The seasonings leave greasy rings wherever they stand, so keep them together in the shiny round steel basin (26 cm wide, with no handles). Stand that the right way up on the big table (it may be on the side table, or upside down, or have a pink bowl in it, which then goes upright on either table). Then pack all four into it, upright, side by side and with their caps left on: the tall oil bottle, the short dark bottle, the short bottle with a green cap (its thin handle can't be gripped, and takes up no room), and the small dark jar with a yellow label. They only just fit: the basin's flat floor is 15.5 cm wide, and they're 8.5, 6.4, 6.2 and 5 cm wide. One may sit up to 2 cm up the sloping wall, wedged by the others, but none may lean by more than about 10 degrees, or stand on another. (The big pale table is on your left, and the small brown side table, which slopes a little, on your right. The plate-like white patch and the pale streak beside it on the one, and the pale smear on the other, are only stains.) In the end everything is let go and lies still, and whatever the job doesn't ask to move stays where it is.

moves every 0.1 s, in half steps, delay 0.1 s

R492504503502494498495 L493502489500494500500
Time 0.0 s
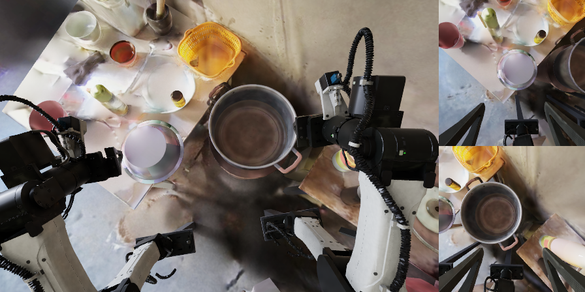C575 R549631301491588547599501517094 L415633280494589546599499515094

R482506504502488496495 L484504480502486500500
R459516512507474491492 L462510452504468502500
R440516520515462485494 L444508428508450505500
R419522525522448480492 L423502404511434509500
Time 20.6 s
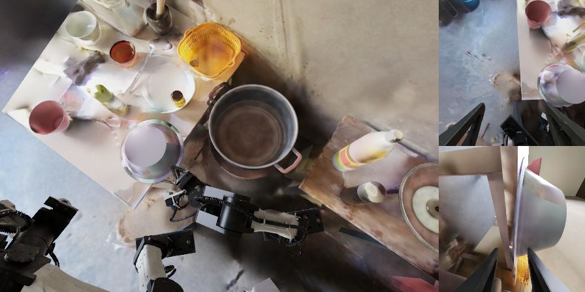C575 R442707282428519566486402512046 L382640243455583532558499582094

R492508497
R492508497
R494508495
R494508495
R496508498
R496508498
R496508498
R496508498
R496508498
R498508498
R500508498
R500506498
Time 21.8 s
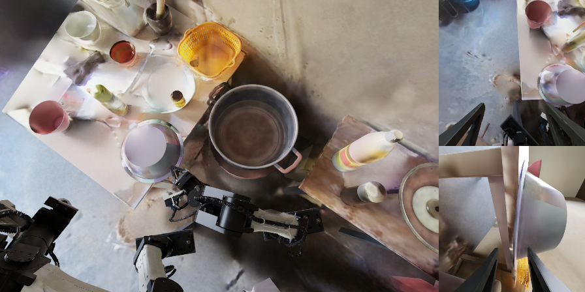C575 R441707282427519566485402512046 L382640243455583532558499582094

hold
hold
hold
hold
R500500500500500500460
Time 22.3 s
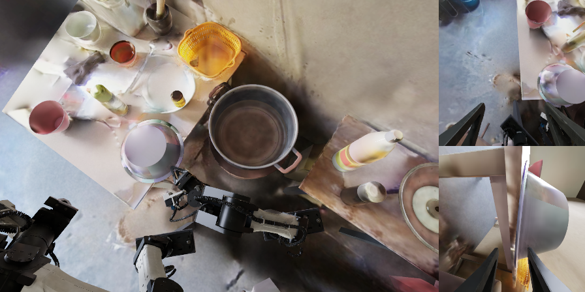C575 R442708282427520566485402512046 L382640243455583532558499582094

R500500500500500500460
R500500500500500500475
R504510498498500496495
R504510498498500496495
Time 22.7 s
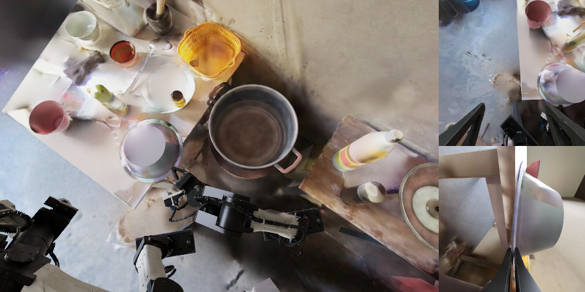C575 R441706282427518566487402512006 L382640243455583532558499582094

R504510498498500496495
R504510498
R504510498
R504510498
R504510498
R504510498
R504510498
R504510498
R504510498
R504508498
R504508498
R504508498
R504510498
R504508498
R506490499
R508472497496496496495
R508438497493492491495
R506404499489488491495
R494374501489484489495
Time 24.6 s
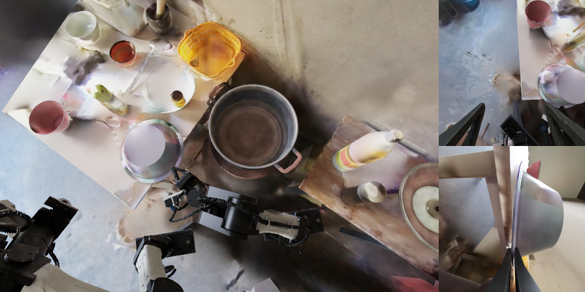C575 R442703282427522564483403514006 L382640243455583532558499582094

R482354502489482493495
R474342502487478491496
R468336501487476489496
R470332497484472480497
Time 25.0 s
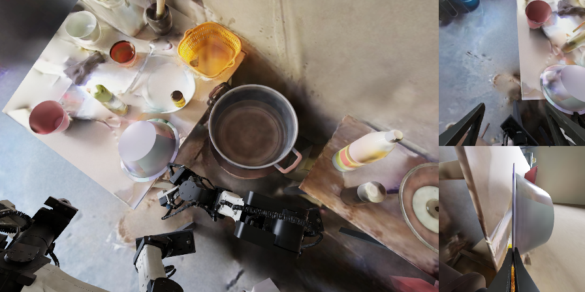C575 R441684284425533558473406519003 L382640243455583532558499582094

R479336490482468474498
R489334487483470470498
R499332486483472472498
R512336483481478472498
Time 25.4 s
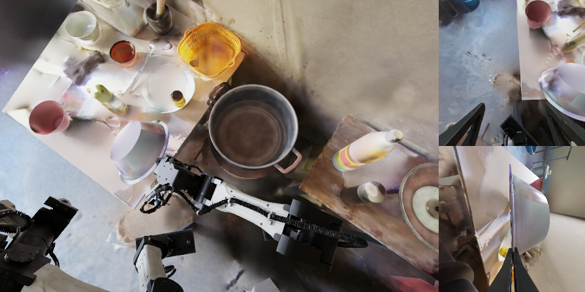C575 R438668284428555542451417526003 L382640243455583532558499582094

R522338480480484474498
R528344481478494478498
R530362481476502480498
R534396483471516487498
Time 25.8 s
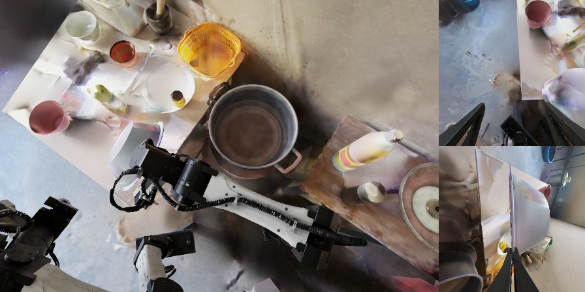C575 R440647282439573529434432533003 L382640243455583532558499582094

R536414485467530493498
R527434490465540507498
R512438497468546517498
R502442504473550528498
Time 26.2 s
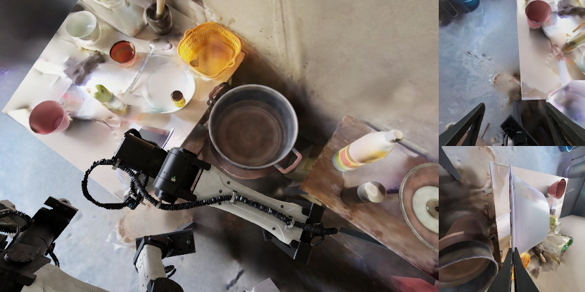C575 R446641279453585522432448551003 L382640243455583532558499582094

R489436509475552534498
R481432514478552538498
R474430516480554542498
R472430517480554542498
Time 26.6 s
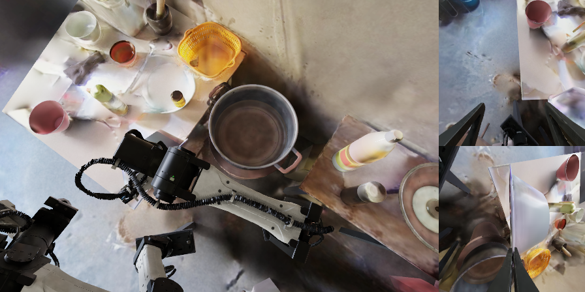C575 R449642277458588520447458574003 L382640243455583532558499582094

R472430517482554543498
R472432517482554543498
R472432517482554544498
R472432517482554544498
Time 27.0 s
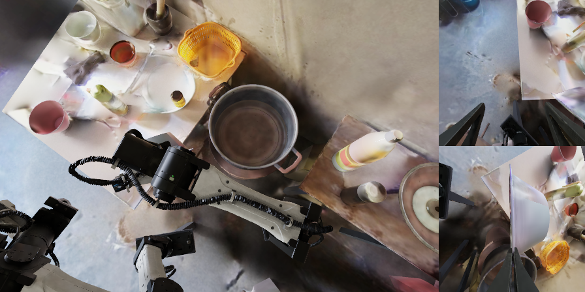C575 R449642277458589520470466589003 L382640243455583532558499582094

R472432517482554543498
R472432517482554543498
R472432517482554543498
R472432517482554543498
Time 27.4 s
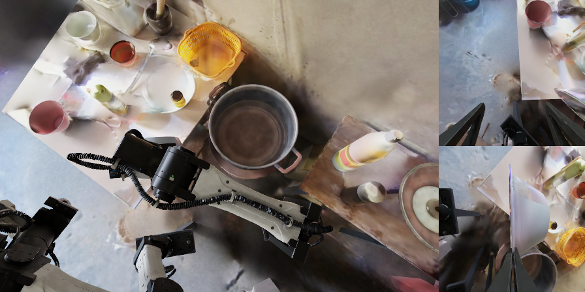C575 R450642277459589520496476597003 L382640243455583532558499582094

R470432517482554543498
R470432517482554543498
R470432517484554543498
R470432515484554543498
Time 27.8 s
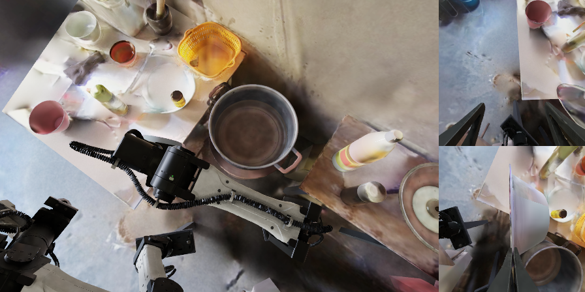C575 R450642277459589519522489597003 L382640243455583532558499582094

R471432513482554543498
R471432511482552543498
R469432511482552543498
R469432509482552543498
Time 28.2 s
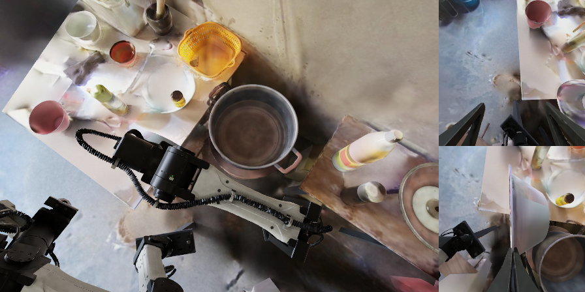C575 R450643277459589519546502589003 L382640243455583532558499582094

R467432507482552543498
R469434509490538537498
R469432511499526534498
R471432513507514531498
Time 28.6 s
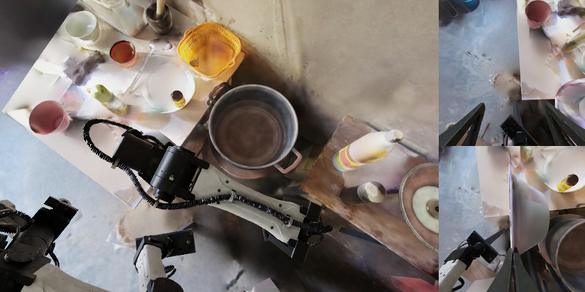C575 R450643276459590518565514575003 L382640243455583532558499582094

R471432513509508529498
R469432511511504529498
R469434511511502529498
R469434511513502529498
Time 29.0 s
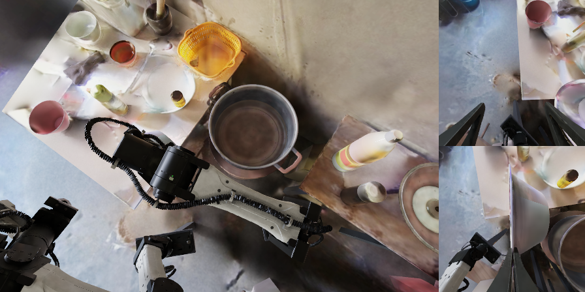C575 R450642276460590518568516572003 L382640243455583532558499582094

R469434511513502529498
R469434513513502529498
R469434511513500529498
R469434511513500529498
R469434511513500529498
R469434511514500527498
R500500500500500500498
hold
R498496502
R489482505505500509498
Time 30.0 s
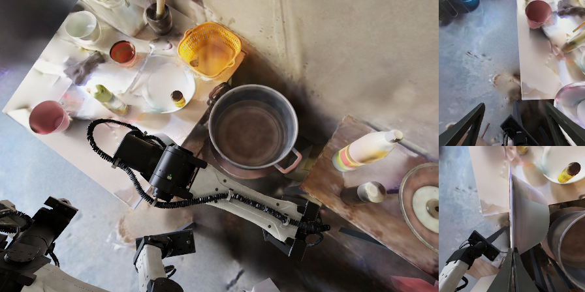C575 R452645275464592516569514571003 L382640243455583532558499582094

R481468508509500515498
R479464510508500519498
R477464512510500519498
R477464512510500519498
R475462512506508523498
R473460512502518524498
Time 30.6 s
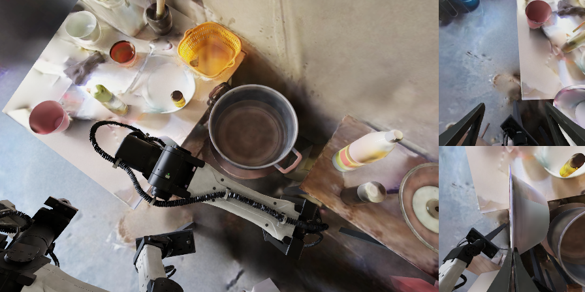C575 R453647275467593514569514571003 L382640243455583532558499582094

R467456511491540533498
R461452510480560542498
R455446514469582551498
R449440513464598559498
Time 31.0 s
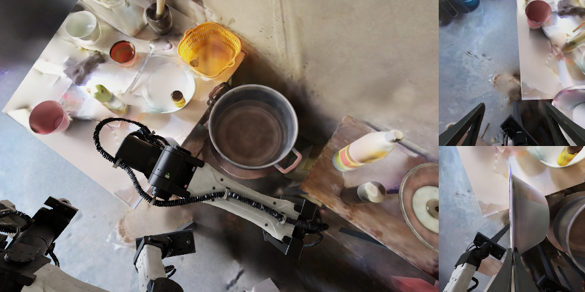C575 R452648274467593513581521555003 L382640243455583532558499582094

R442430515462606567498
R442420515461612571498
R442424517471602576498
R444424515481592579498
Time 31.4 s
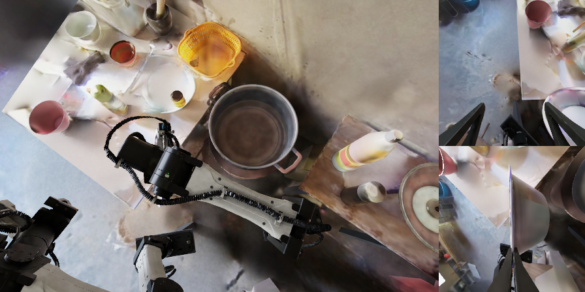C575 R448651274462592512592538503003 L382640243455583532558499582094

R444434517500570582498
R441442525516556584498
R437450534530544587498
R434454540538536586498
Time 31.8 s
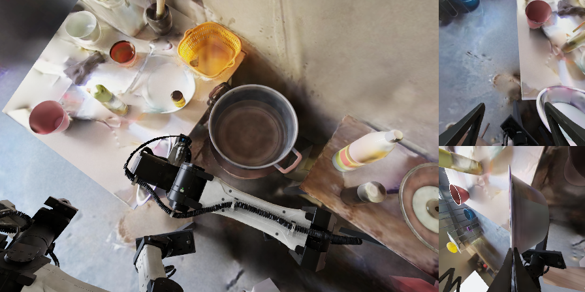C575 R446656272449584521579555471003 L382640243455583532558499582094

R434464544542534586498
R500500500500500500498
R500500500500500500498
R498492502503502506498
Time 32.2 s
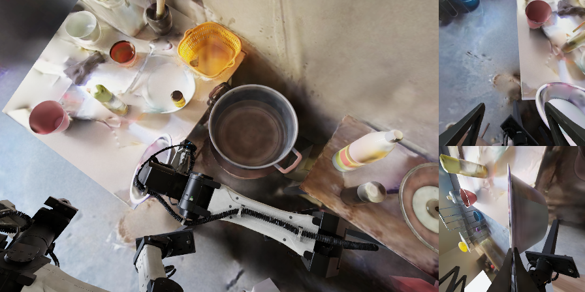C575 R446658271445580524574560469003 L382640243455583532558499582094

R500494500
R502494500
R502494500
R502486504507504511498
R499476508510508517498
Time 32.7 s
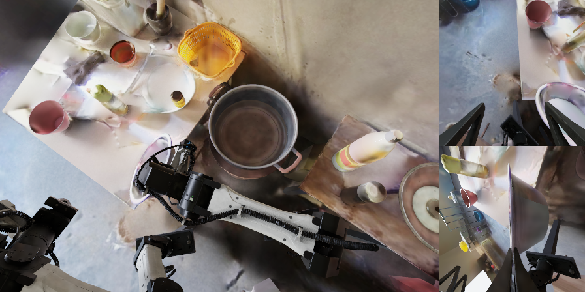C575 R446657271444579524573561469003 L382640243455583532558499582094

R497458512515514530498
R488440519519520538498
R476422522523522550498
R464404525528522561498
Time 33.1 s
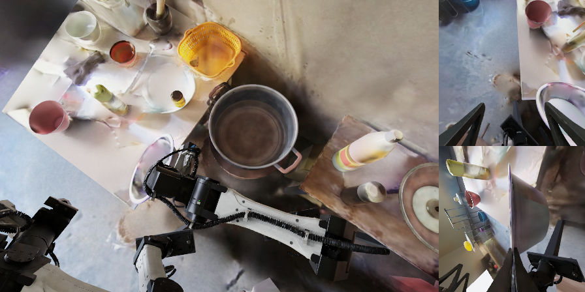C575 R447658270441576527569565468003 L382640243455583532558499582094

R457394528530522567498
R453380530531522571498
R451380534531522573498
R450380536531522573498
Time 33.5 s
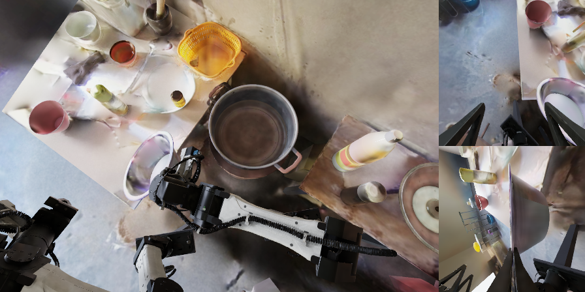C575 R445661271435567536559574469003 L382640243455583532558499582094

R450388536531522571498
R448396537532520569498
R446404537532520569498
R446410537532518567498
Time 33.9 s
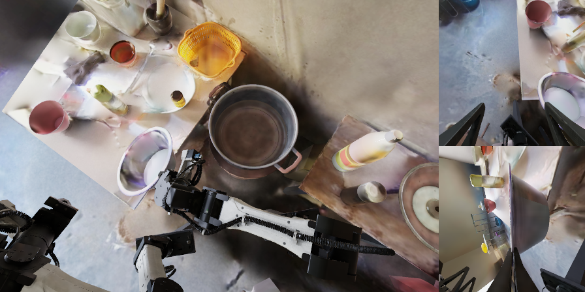C575 R442665272430557544549582471003 L382640243455583532558499582094

R451408534532518567498
R455408532532516565498
R459410528532516561498
R463412529535514559498
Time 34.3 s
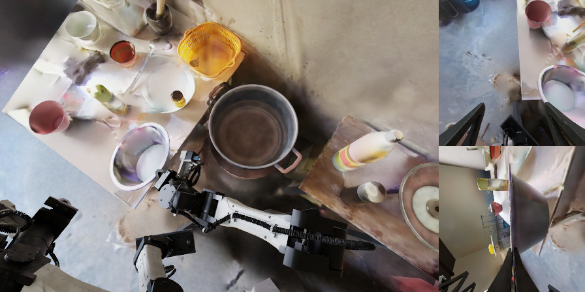C575 R438670275427546550538589475003 L382640243455583532558499582094

R468414525533514559498
R471418525533514559498
R476422522531514557498
R480426520529514555498
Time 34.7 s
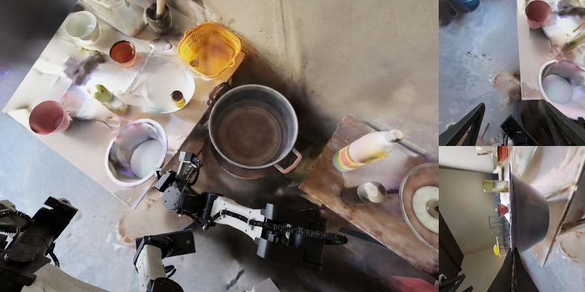C575 R434675277424534556529594482003 L382640243455583532558499582094

R484436517527514555498
R487444515525514553498
R493458513524512548498
R499470510522512544498
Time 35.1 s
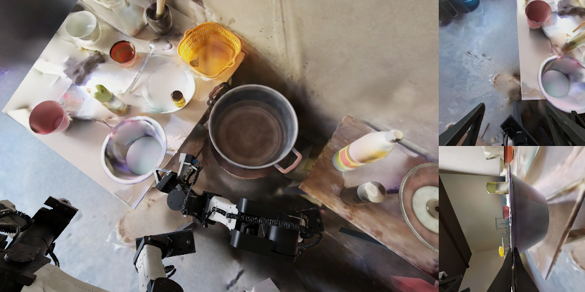C575 R432680278423522560518597487003 L382640243455583532558499582094

R503476508520510540498
R503484506517510534498
R505472507514508527498
R505478509510506519498
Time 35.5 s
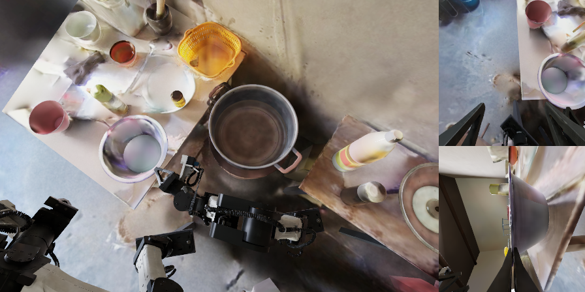C575 R431685279422511562508599492003 L382640243455583532558499582094

R503484508509506513498
R503490510507506511498
R501494510505504507498
R501498512504504504498
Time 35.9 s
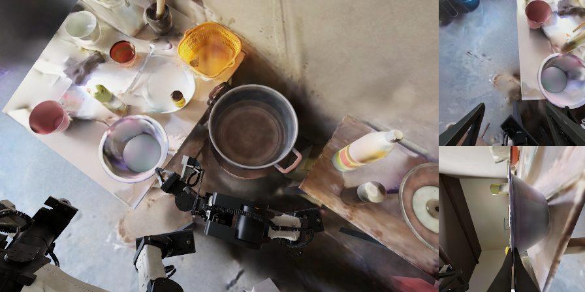C575 R431687279422508562506600494003 L382640243455583532558499582094

R499502510
R499504510502502502498
R499508512500502500498
R499514514498502496498
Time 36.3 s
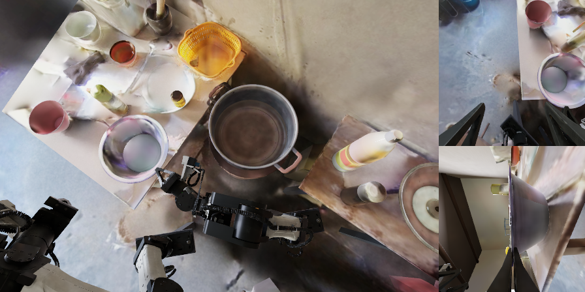C575 R431687279422507562506600495003 L382640243455583532558499582094

R499518516499502494498
R499518516499502494498
R499518514499504494498
R501518512499504494498
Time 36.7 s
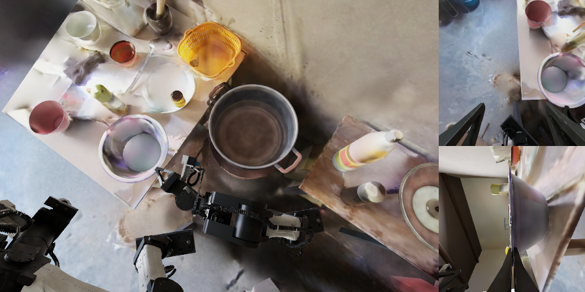C575 R431687279422508562506600495003 L382640243455583532558499582094

R501518512499504494498
R501518512498504496498
R501518510498504496498
R501518510499504494498
R501518510499502494498
R501518510499502494498
R501518510499502494498
R501518512499504494498
R501518512499504494498
R501518512499504494498
R501518510498504496498
R501518510498504496498
R503516508
R503518508
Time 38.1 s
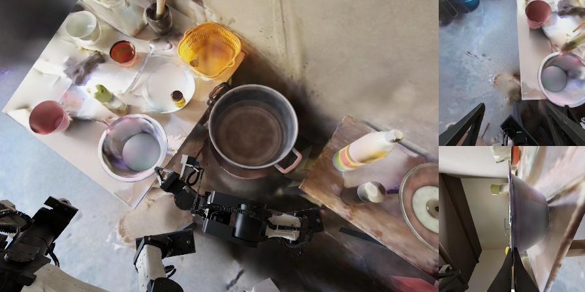C575 R430687280422507562505600495003 L382640243455583532558499582094

R503518508499502494498
R503518508499502494540
R503518508499502494540
R503510506498502498539
R500482504501502506514
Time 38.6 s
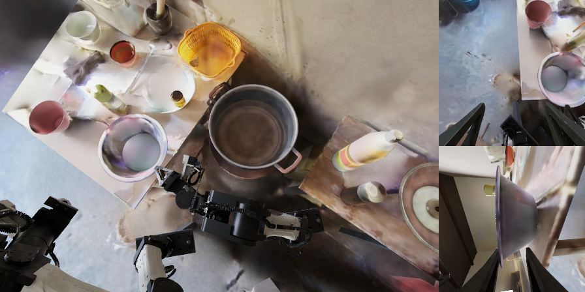C575 R431692280423513562512599494044 L382640243455583532558499582094

R500478504503502508508
R498470504503502512500
R498470504503502512500
R498470504503502512500
R508470497503502512500 L507504511500504500500
R517468488503502512500 L514508521500506500500
R549464468503502510500 L534522549500514500500
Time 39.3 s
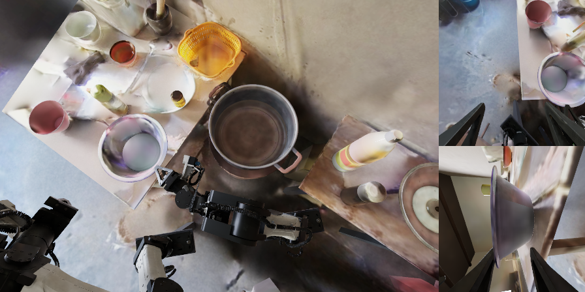C575 R432693280423515562514599493055 L382641243456583533558499581094

R577458455503504508500 L547530573502520502500
R609440456502510500507 L559536596503526506500
R622416465504516496507 L560532606507526511500
R625394494505522494507 L561532616509524511500
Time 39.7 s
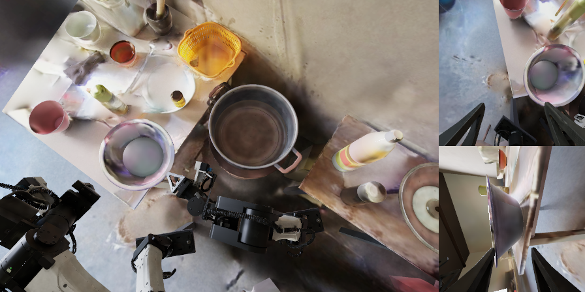C575 R445695274425522562522597492060 L393649257467586539573497569094

R619388513505526490500 L557532622511522511500
R614402525503526484505 L554534628511522511495
R616426525502526476500 L552540633511522511495
R622450528501526468505 L554542636513524509500
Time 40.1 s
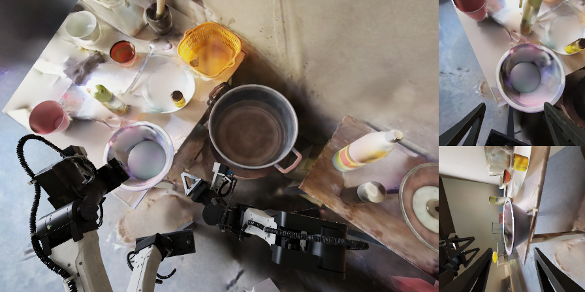C575 R462679273431526568527596491066 L407657275475586545586498551091

R626464528499526464500 L557538640515526509500
R630466526500526460505 L559534642515526509500
R634464527500526458500 L565534647515528507500
R638450527502526456506 L566532649517530508500
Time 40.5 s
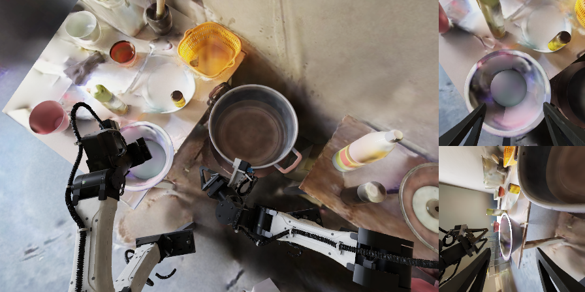C575 R480672277444538574541590485072 L420668295484586549594498533090

R642430527504526456505 L568522653520532506500
R652420528504526454507 L571510661524536506495
R660420527504526452505 L577506666526540504495
R665424523503526448506 L576512656524538502500
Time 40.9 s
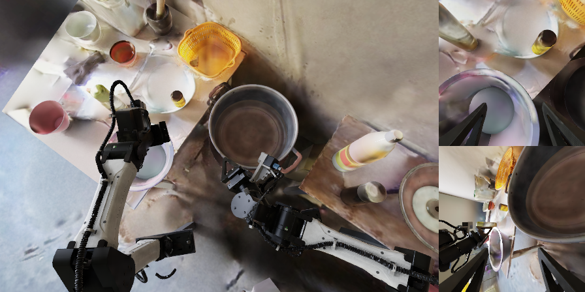C575 R501664281463549579556580477079 L430679315491586550598500517087

R663426519501522448500 L573520643522536502500
R655424515501518450506 L557518620518530502500
R650422512500514452505 L545516601516524500500
R636420509502508454506 L529504575516516500500
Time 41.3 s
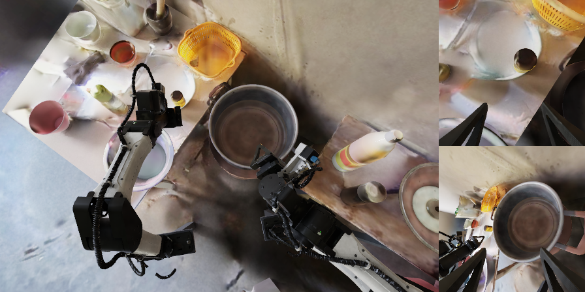C575 R528654287493557582569562462086 L439687333499584554600500502085

R626416510504504456500 L521496556514510499500
R614414511506500458505 L518488540514508499500
R605410514508498459500 L517482534512508499500
R602420504502502458500 L517480530512508499500
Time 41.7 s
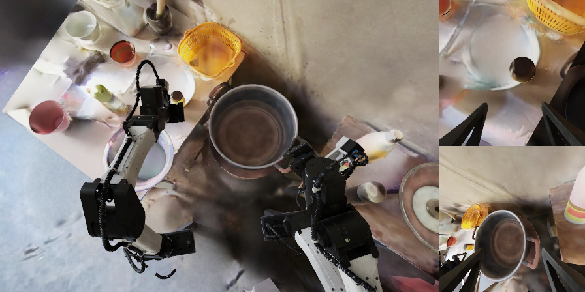C575 R553646288517561577573545448093 L440690337500583555600500500085

R605430492498506458500 L517482528510506499500
R603456455490516461500 L515482528510506499500
R601476425483526464500 L516484526510506499500
R594498396475534468500 L516484526510506499500
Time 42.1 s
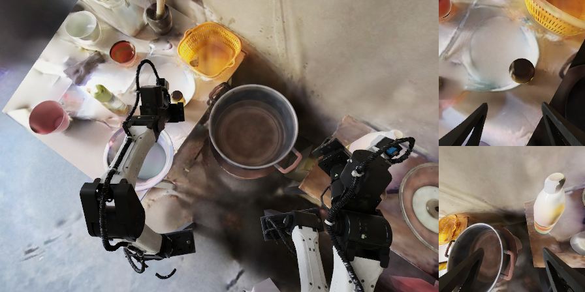C575 R573644284537566565571525434093 L440689338501583556600500499085

R594508378471542469500 L516484526510506499500
R590518380471544469500 L516484524508506499500
R589532386471542469500 L516486524508506499500
R574540417476530474500 L516486524508506499500
